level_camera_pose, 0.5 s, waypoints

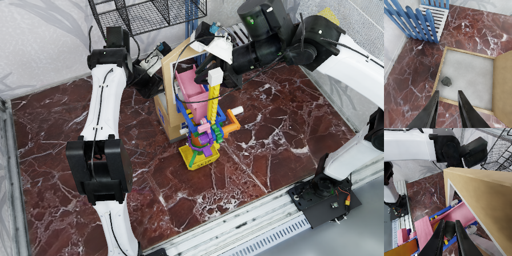R 21 485 429, -82 57 9, 8 -4 100, 21. L -93 648 539, 51 77 39, 62 -1 -79, 34. Camera 857, 0 86 51, 100 0 0
R505621357418557509508496600021 L477662385551577539562499421034

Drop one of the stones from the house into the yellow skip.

R503624357419558509508496600019 L477662385550577539562500421035
